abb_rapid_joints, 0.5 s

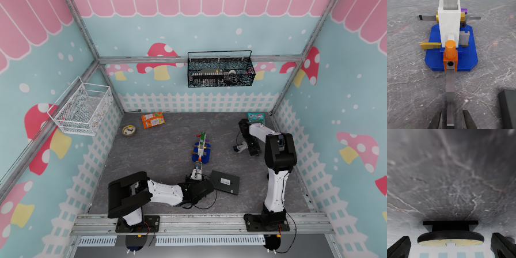R joints 6 123 88 -57 30 -87, 399 -347 23, 2 -50 -87, 100 6 -1, 87. L joints -72 94 38 7 -49 -42, 229 19 61, 85 -16 -50, -19 -98 0, 22. Camera -125 46 876, 63 -1 -78, -1 -100 0
T_ROB_R: MoveAbsJ [6.0,122.9,88.4,-57.2,29.8,-86.8], vmax, fine, tool0;
T_ROB_R: g_MoveTo 86.9;
T_ROB_L: MoveAbsJ [-71.9,94.5,37.7,7.2,-49.2,-41.6], vmax, fine, tool0;
T_ROB_L: g_MoveTo 21.8;

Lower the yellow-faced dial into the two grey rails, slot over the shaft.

T_ROB_R: MoveAbsJ [6.0,122.8,88.8,-57.6,30.1,-86.3], vmax, fine, tool0;
T_ROB_R: g_MoveTo 50.4;
T_ROB_L: g_MoveTo 21.7;
